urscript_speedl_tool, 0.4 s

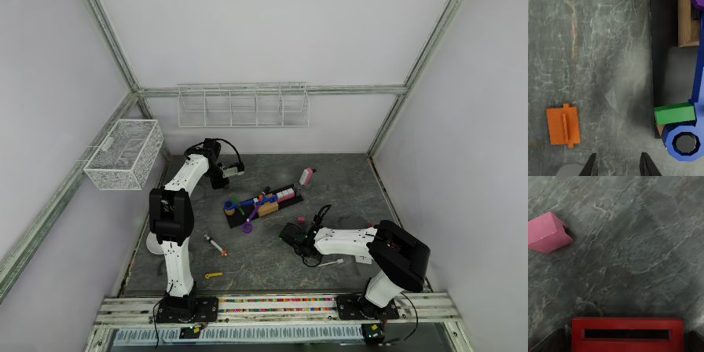R 187 849 348, 21 86 47, 87 5 -49, 92. L -162 744 568, 24 94 24, 34 16 -93, 33. Camera 871, 1 77 64, 100 -1 0

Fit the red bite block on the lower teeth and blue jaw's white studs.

speedl(in_tool([0.000, -0.001, 0.000, 0.00, 0.00, 0.00]), a=5) # right
rq_move(0) # right
speedl(in_tool([0.000, 0.000, 0.000, 0.00, 0.00, 0.00]), a=5) # left
rq_move(168) # left
